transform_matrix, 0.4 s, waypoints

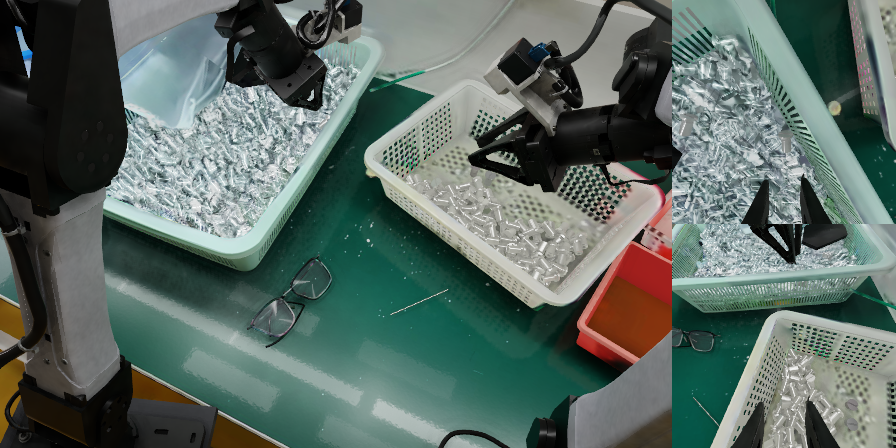R 337 -154 156, 31 76 -57, 91 -41 -5, 27. L 442 66 125, 28 -31 -91, -75 -66 -1, 20. Camera -105 -29 611, 57 6 -82, 10 -99 0
right matrix: 0.264 0.913 0.310 0.337 0.504 -0.405 0.763 -0.154 0.823 -0.045 -0.567 0.156; gripper: 0.027
left matrix: 0.592 -0.755 0.282 0.442 -0.688 -0.656 -0.310 0.066 0.419 -0.011 -0.908 0.125; gripper: 0.020

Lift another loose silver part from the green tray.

right matrix: 0.265 0.913 0.309 0.337 0.503 -0.405 0.764 -0.154 0.823 -0.047 -0.567 0.156
left matrix: 0.614 -0.740 0.273 0.440 -0.680 -0.672 -0.293 0.068 0.401 -0.006 -0.916 0.113
